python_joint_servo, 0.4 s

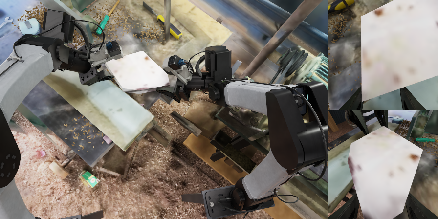R joints 6 105 47 14 -52 -39, 383 -111 80, 37 82 -43, 92 -40 2, 68. L joints -17 120 92 -39 33 62, 437 53 95, 16 -62 -77, -99 -12 -11, 53. Camera 57 1 729, 33 -14 -93, -17 -98 9
right.servo_j([0.099, 1.840, 0.821, 0.248, -0.901, -0.680])
right.gripper.move(0.068)
left.servo_j([-0.292, 2.099, 1.614, -0.678, 0.573, 1.075])
left.gripper.move(0.053)

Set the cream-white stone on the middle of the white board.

right.servo_j([0.240, 1.806, 0.878, 0.214, -1.006, -0.704])
right.gripper.move(0.057)
left.servo_j([-0.251, 1.885, 1.329, -0.581, 0.716, 0.976])
left.gripper.move(0.051)
